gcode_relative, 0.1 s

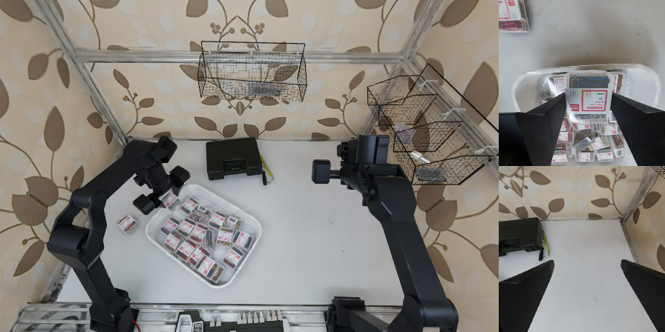R 356 -313 283, 77 -2 -64, -3 -100 0, 86. L 341 225 116, -3 -1 -100, 81 -58 -2, 47. Camera -57 -56 791, 64 1 -77, 1 -100 0

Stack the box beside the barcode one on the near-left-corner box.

T2 G91 G1 X-3.6 Y13.7 Z9.1 A0.2 B0.6 C0.2 S37.1
